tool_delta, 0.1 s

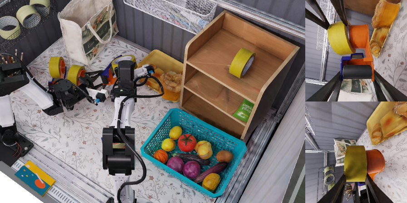R -120 1019 899, -11 43 89, 23 89 -40, 42. L -222 1094 917, 75 -1 66, 17 97 -18, 61. Camera 1248, 0 81 59, 100 1 0

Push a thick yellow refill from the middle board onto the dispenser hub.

R504499499511500501458 L499498500501499499459
